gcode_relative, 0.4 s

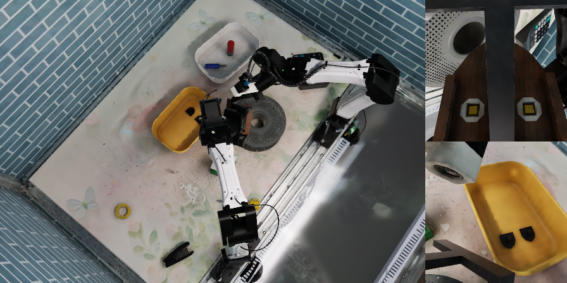R 321 -89 175, 40 76 -51, 91 -40 12, 0. L 237 -45 207, -20 -72 -66, 40 -68 61, 84. Camera 72 344 1417, 17 -21 -96, -79 -62 0

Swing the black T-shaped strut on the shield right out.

T1 G91 G1 X0.7 Y0.5 Z0.4
T2 G91 G1 X-0.9 Y-0.5 Z-1.3 A0.2 B-0.2 C-0.3 S42.6
